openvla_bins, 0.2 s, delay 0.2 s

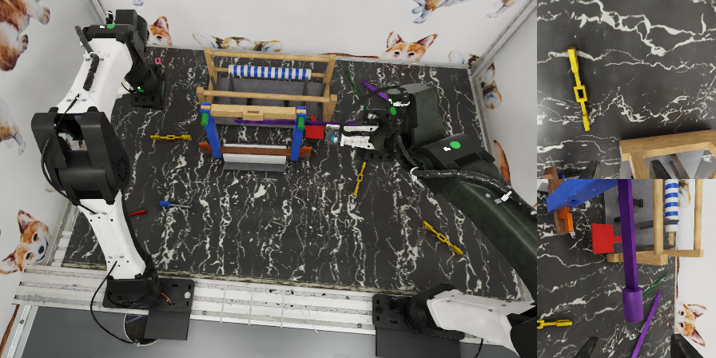R 197 -109 689, -25 -33 91, 5 -94 -33, 45. L -278 -198 819, 2 21 98, 1 -98 21, 34. Camera 801, 1 -40 -92

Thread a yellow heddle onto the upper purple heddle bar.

128 128 128 128 128 128 130 128 134 132 123 129 126 98
